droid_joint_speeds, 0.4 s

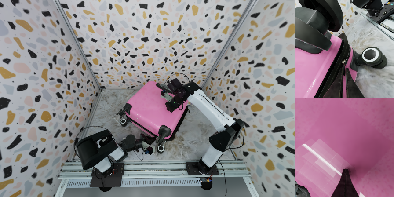R joints 30 105 111 -81 -8 -7, 323 -94 234, 15 24 -96, 63 -77 -9, 0. L joints -51 95 6 76 20 54, 163 8 97, 31 -93 -20, -67 -6 -74, 6. Camera -58 63 802, 64 -2 -77, -1 -100 1

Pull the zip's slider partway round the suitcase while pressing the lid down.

[0.00, 0.00, 0.00, 0.00, 0.00, 0.00, 0.99, 0.57, -0.04, 0.10, -0.29, 0.76, -0.28, 1.00]
